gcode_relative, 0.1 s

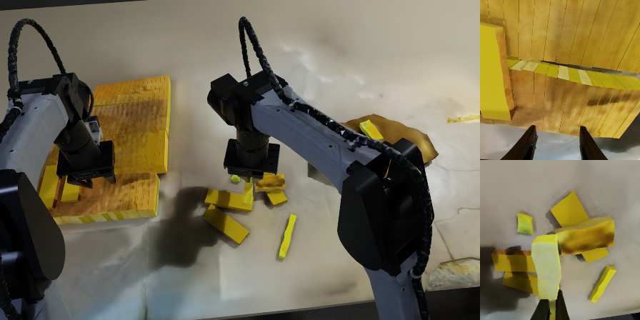R 365 -44 87, -3 -1 -100, -27 -96 2, 8. L 399 272 81, -5 0 -100, 9 -100 -1, 45. Camera 23 22 707, 53 -6 -84, -12 -99 0

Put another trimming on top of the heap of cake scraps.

T1 G91 G1 X2.7 Y-7.9 Z0.4 A-0.1 B0.0 C0.6 S7.2
T2 G91 G1 X-2.2 Y-6.3 Z0.5 A0.1 B-0.1 C0.8 S44.8
